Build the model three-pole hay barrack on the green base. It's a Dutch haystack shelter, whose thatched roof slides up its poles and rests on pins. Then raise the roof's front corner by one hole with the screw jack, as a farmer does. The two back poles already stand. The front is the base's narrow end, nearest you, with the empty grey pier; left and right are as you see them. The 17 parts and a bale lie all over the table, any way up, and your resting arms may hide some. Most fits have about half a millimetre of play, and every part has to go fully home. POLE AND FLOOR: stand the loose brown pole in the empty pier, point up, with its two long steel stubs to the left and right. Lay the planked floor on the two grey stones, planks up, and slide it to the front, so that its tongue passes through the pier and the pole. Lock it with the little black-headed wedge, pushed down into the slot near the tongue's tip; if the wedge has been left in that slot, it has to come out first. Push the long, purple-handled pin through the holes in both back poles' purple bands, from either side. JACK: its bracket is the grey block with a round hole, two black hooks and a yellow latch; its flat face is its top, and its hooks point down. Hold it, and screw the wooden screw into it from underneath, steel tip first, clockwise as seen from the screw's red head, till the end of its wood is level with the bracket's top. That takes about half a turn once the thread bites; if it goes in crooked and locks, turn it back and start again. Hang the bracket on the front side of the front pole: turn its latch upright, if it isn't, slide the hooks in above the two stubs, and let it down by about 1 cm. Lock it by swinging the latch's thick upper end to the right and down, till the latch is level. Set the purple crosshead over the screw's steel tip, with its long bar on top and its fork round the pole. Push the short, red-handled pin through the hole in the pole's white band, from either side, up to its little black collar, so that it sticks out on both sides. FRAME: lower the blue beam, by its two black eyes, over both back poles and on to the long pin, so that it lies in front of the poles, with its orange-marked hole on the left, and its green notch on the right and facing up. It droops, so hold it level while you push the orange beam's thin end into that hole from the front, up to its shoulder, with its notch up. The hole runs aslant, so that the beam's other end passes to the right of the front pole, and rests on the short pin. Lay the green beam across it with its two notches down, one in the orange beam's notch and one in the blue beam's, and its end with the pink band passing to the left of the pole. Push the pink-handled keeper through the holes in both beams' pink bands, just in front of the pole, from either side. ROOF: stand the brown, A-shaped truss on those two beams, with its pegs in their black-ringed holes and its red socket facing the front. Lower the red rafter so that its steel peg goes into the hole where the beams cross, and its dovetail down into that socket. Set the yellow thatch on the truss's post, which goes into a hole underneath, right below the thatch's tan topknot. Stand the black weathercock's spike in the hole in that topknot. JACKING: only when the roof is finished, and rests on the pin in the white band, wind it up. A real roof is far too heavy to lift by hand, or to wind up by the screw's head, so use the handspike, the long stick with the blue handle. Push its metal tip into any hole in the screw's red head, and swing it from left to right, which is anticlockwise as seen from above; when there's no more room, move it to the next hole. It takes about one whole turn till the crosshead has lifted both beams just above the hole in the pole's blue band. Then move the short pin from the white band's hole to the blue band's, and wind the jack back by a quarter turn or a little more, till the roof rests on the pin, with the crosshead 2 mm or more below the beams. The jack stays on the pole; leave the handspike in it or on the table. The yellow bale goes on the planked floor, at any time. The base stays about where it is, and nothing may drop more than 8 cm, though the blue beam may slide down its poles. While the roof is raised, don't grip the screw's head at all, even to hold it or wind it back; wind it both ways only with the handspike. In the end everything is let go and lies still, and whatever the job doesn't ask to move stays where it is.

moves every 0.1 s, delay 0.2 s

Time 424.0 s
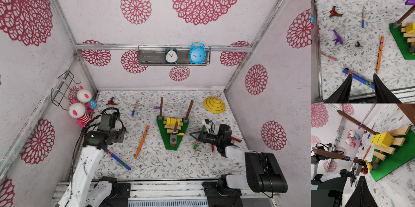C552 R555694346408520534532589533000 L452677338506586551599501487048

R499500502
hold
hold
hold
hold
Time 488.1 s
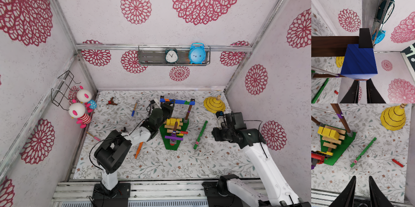C552 R586679340493586550599500514029 L531665385557498582499400498016

L500497500
L500497500
L500497500
L499494500503500498490
L499491499505500496490
L499498499505501496490
L500505499504501497490
L501511499504501497490
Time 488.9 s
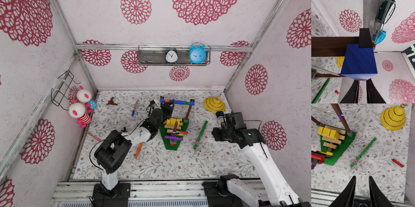C552 R586679340493586550599500514029 L531665385557498582500400498016

L501513499503501498490
L501512499504501497490
L500509498504501497490
L501508498504501496490
L501509499504501496490
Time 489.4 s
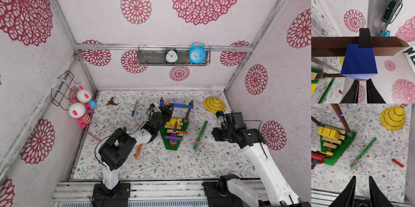C552 R586679340493586550599500514029 L531674385557499582500400498016

L501511499504501497490
L501512499503501497490
L501512498503501497490
L501511499503501497490
L501511499502501498490
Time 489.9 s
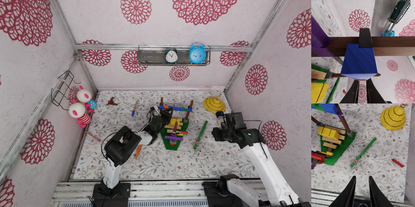C552 R586679340493586550599500514029 L531683385557499582500400498016

L501510499501501499490
L501503498
L501501498
hold
hold
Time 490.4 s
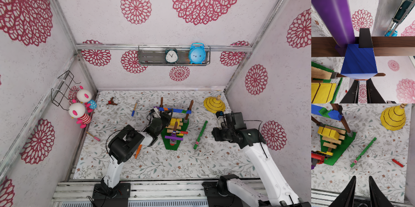C552 R586679340493586550599500514029 L531688385557499582500400498016

hold
hold
hold
hold
hold
hold
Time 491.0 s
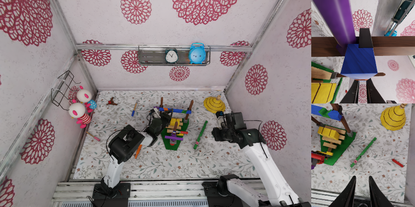C552 R586679340493586550599500514029 L531688385557498582500400498016

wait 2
L501499499
L500499499500500500516
L500499500500500500516
L500499500500499500514
L500497500
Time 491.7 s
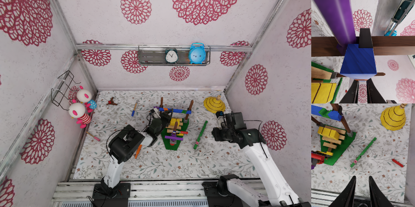C552 R586679340493586550599500514029 L531688385557498582500400497024

L500497500
L500497501
L495494494502500499500
L490491488503499498500
L485492481502500498500
L483486478503500498500
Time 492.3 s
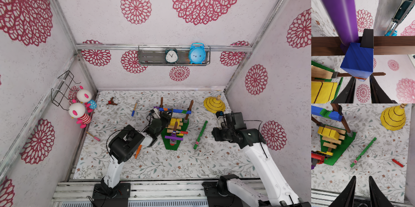C552 R586679340493586550599500514029 L530689384557499582500400498031

L485486480
L489483484503500497500
L493481488504500497500
L495482490503500497500
L497482494503500497500
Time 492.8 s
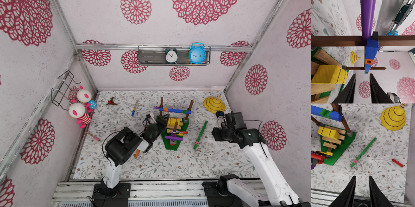C552 R586679340493586550599500514029 L524693377557501582502400500032

L499481496503500497500
L499481498504500497500
L499482498503500497500
L499482498503500497500
L499482498503500497500
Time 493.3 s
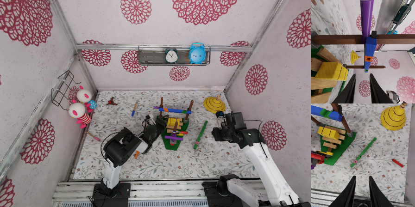C552 R586679340493586550599500514029 L524692375557502582502400500032

L500485498503500498500
L500492499
hold
hold
hold
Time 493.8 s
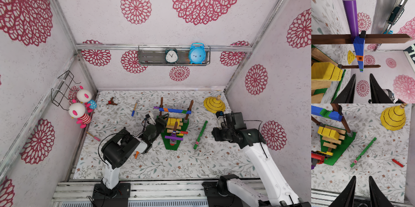C552 R586679340493586550599500514029 L524688375557498582500400497032

L490525500497498523506
L479548499495497546506
L468549493495499558500
L461543487495502560500
L449539480494504559500
L442540475493505559500
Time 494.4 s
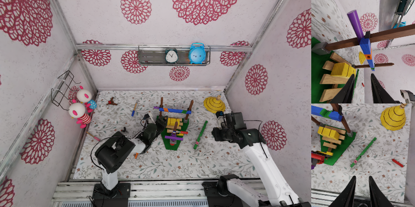C552 R586679340493586550599500514029 L519693373554517582533406498037

L441544467490509558500
L442547462488512557500
L444552452484517556500
L445556444481520555500
L446552440480521550500
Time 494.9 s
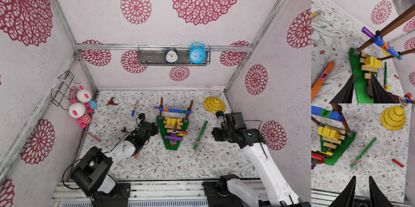C552 R586679340493586550599500514029 L501697363540549577582443494037

L445546439480521545500
L451535446482518536500
L458526454485515529500
L467520465487511522500
L473518472489508517500
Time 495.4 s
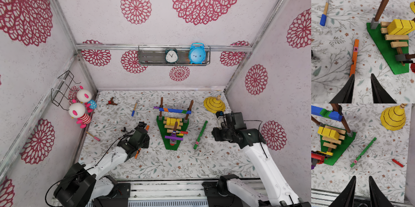C552 R586679340493586550599500514029 L486708345525577559596486477037

L479514481492505512500
L484511486494502508500
L488508491495500506500
L490507493495499505500
L491507495496499504500
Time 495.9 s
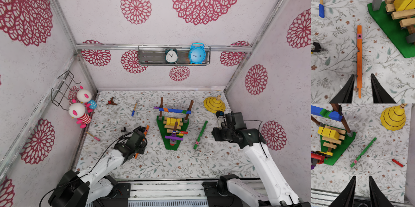C552 R586679340493586550599500514029 L480710338520583552595498468037

L492506496496499504500
L492505496497499503500
L493505497497499503500
L495503498498499502500
L498502499
